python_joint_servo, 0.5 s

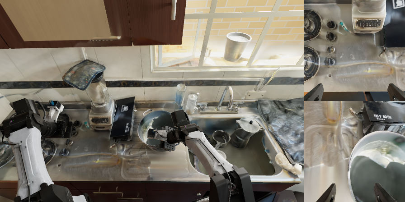R joints 16 80 60 -42 -31 -66, 290 -64 342, 24 62 -75, 97 -8 24, 57. L joints 33 76 90 -76 17 29, 271 357 466, 53 0 -85, 0 -100 0, 94. Camera -116 -62 1043, 70 4 -71, 2 -100 -3
right.servo_j([0.283, 1.395, 1.039, -0.728, -0.547, -1.155])
right.gripper.move(0.057)
left.servo_j([0.573, 1.332, 1.570, -1.327, 0.297, 0.498])
left.gripper.move(0.094)

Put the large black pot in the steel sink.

right.servo_j([0.371, 1.528, 0.908, -0.441, -0.505, -1.077])
right.gripper.move(0.055)
left.gripper.move(0.095)
